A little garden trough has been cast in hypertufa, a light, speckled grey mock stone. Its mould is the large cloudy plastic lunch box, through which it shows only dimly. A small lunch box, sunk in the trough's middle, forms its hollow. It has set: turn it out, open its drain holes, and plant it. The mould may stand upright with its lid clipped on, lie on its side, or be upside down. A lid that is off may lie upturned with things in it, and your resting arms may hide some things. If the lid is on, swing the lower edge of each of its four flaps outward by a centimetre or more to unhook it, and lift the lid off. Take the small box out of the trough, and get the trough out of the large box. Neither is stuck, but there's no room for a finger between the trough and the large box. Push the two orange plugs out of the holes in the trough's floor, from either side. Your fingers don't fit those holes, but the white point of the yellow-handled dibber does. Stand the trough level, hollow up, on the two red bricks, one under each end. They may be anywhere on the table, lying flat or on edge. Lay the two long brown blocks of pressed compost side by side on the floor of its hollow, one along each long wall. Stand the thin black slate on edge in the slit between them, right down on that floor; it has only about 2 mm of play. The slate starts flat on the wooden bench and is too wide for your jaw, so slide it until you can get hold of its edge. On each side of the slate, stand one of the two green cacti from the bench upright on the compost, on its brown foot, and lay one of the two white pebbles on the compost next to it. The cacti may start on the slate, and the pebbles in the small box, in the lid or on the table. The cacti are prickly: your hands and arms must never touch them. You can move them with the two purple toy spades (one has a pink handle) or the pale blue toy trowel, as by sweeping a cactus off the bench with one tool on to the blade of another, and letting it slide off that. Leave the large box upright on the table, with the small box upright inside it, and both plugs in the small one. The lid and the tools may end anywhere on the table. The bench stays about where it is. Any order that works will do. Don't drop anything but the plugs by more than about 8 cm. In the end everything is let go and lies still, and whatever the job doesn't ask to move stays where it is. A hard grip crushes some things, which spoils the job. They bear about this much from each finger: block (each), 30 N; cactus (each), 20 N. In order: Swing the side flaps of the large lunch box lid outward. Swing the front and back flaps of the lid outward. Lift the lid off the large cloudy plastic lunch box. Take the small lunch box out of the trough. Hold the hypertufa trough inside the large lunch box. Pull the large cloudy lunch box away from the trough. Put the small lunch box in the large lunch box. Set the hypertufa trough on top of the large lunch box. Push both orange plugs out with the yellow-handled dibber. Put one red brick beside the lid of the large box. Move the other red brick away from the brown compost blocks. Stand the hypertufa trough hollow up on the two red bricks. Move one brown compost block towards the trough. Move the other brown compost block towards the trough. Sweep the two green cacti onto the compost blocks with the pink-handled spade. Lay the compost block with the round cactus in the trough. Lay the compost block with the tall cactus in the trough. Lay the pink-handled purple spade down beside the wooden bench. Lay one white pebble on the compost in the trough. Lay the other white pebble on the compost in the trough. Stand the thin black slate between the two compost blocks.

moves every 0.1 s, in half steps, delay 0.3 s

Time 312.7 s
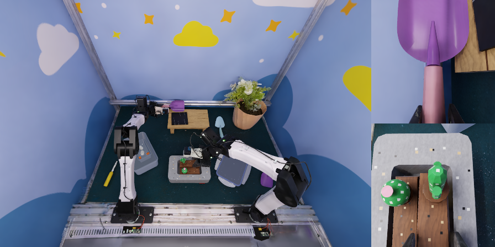C551 R517688334445583498498501600034 L467691441559538571502588452024

R493508507 L504508452495500506490
R493508507 L506510450495500506490
R495508506 L505510447493500504490
R496508504 L507510449493500504490
R499508501 L507510449496500504490
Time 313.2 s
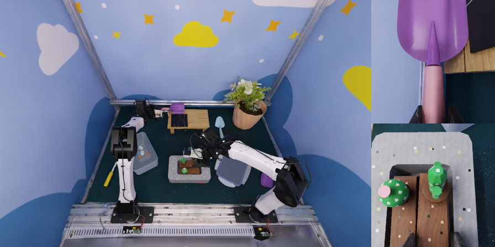C551 R517688335444583498498501600034 L467691435558538572502588452024

R500506500 L508510447496500504490
L510510446496500504490
L509508459495500506490
L509508470495500506490
L508508477495500506490
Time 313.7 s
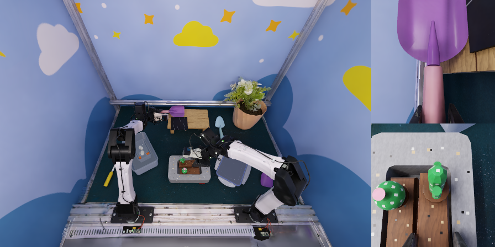C551 R516689335444583498497500600034 L467691428558538572502588452024

L508508477495500506490
L508506486495500506490
L507504493495500506490
L504494501494500503490
L503486508494500503490
L503472511
